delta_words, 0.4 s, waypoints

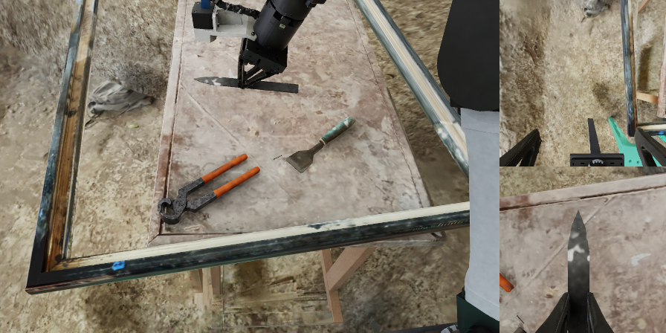R 16 391 455, -37 93 4, 9 0 100, 19. L -408 174 239, -5 90 43, 99 -1 14, 93. Camera 468, 5 82 58, 100 -6 0

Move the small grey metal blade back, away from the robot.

R right 48 down 19 away 94 tipnear 1 cw 31 close 14 L right 0
